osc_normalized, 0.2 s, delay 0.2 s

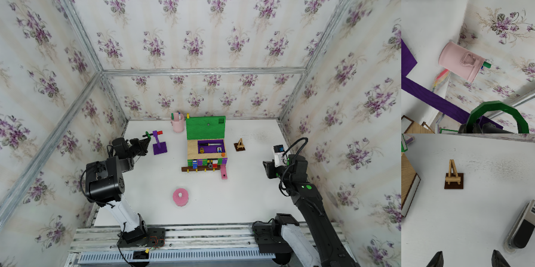R 277 -297 180, 80 11 -59, 13 -99 0, 49. L 470 335 129, 85 -45 -27, 42 28 86, 8. Camera -118 48 884, 64 -2 -77, -2 -100 0

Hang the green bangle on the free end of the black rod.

[0.000, 0.000, 0.000, 0.000, 0.000, 0.000, -0.04, -0.001, 0.001, -0.001, 0.000, 0.000, 0.000, 1.00]
